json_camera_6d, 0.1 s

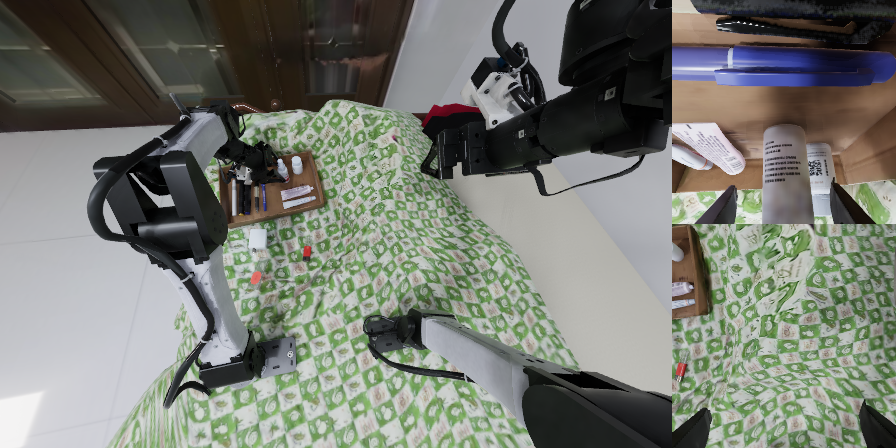R 200 -103 326, -14 -6 99, 98 -11 14, 92. L -178 -166 602, 51 13 85, -24 -93 29, 56. Camera 568, 7 -40 -91
{"right": {"position": [0.200, -0.103, 0.326], "rotation": [-0.105, -0.992, -0.073, 0.984, -0.114, 0.136], "gripper": 0.092}, "left": {"position": [-0.178, -0.166, 0.602], "rotation": [-0.827, 0.350, 0.440, -0.240, -0.927, 0.288], "gripper": 0.056}}

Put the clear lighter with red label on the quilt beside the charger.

{"right": {"position": [0.200, -0.103, 0.326], "rotation": [-0.104, -0.992, -0.074, 0.984, -0.114, 0.136], "gripper": 0.092}, "left": {"position": [-0.186, -0.182, 0.579], "rotation": [-0.825, 0.333, 0.456, -0.249, -0.939, 0.235], "gripper": 0.057}}
